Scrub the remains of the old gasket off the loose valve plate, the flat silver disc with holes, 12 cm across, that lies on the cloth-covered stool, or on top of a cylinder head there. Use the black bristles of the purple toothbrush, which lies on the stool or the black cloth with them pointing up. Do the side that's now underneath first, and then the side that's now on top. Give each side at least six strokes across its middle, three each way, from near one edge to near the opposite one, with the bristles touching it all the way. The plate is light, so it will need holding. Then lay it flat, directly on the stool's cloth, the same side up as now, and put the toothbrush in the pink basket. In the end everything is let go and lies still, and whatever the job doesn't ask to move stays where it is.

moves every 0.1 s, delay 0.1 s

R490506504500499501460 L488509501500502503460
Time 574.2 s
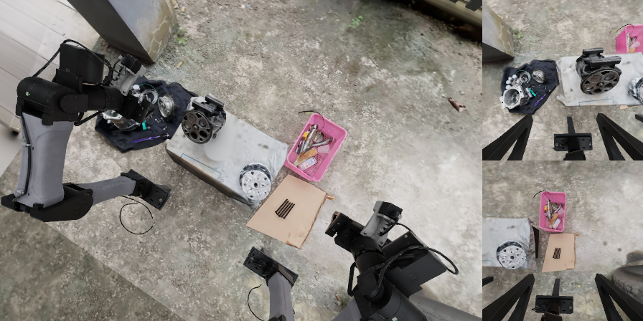C580 R578641231525587542587499451092 L428642321526588540584500446092

R479513509500497502460 L476518502501503505460
R471518512500497503460 L466526502501505507464
R478508509502499500460 L475515500503506505484
R481503508504501499460 L478511500505509505492
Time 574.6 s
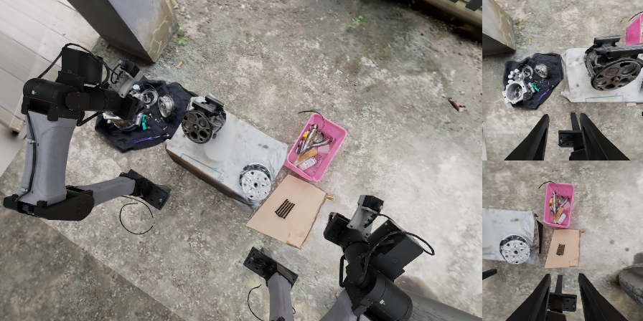C580 R570648234517590540590502456023 L418650322519591536585503447038

R481505509504501499477 L478514501506511505500
R474511511503500501495 L471523501504510506500
R482507509503501500500 L480516501504509504500
R483507510504501500500 L483516503504510504500
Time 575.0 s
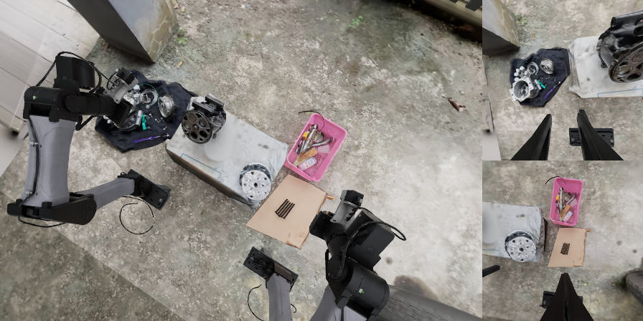C580 R563652237514591540591504459000 L410656322515592536582509443038

R482508511505501500500 L482518503504511505500
R475512512504500501500 L475525502503511506500
R483507509504501500500 L482517502504509504500
R484507510504502500500 L484518503504510504500
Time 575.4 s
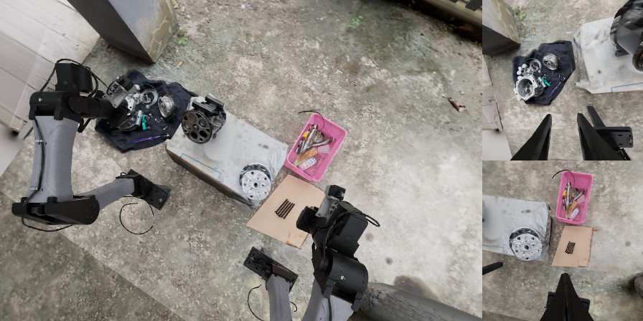C580 R556658239511591539592506462000 L403665322512593534578513439038

R483509512505501500500 L484521503505511504500
R476514513504500501500 L479529502503511506500
R483508510504501501500 L485520502503509504500
R485508511505501501500 L486519504504510505500
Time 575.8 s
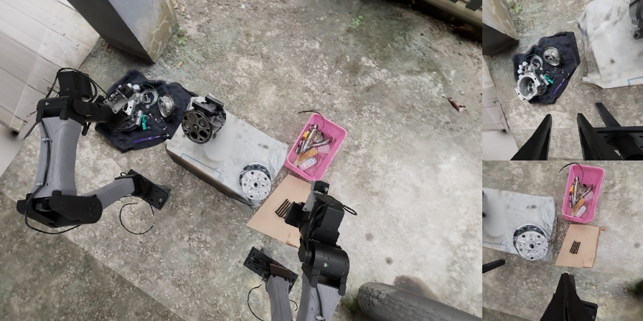C580 R548663242507592539593507465000 L396674322509594533573517434038

R484510513505501501500 L484524506503510505500
R477517514504500502500 L480534503501509506500
R483510512504501501500 L485525503501508505500
R485511513505501501500 L485527505501508505500
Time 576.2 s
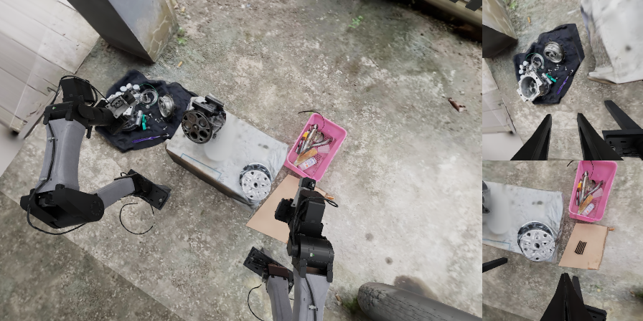C580 R541670245504592539594510468000 L390684322506594533567521429038

R485514515504501501500 L483530506501509506500
R480522515503499502500 L480540503499509507500
R485515513503500502500 L484530503499507506500
R486517514503500502500 L485529504499507506500
